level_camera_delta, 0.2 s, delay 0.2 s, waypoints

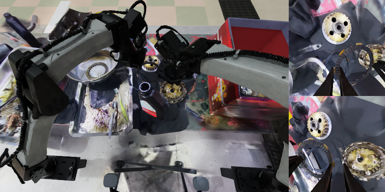R 71 480 316, -19 92 35, 86 33 -40, 25. L -42 474 369, 25 96 13, 90 -18 -40, 13. Camera 572, -3 91 42, 100 3 0

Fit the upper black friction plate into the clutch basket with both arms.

R489495504503500506500 L501497499500500498494
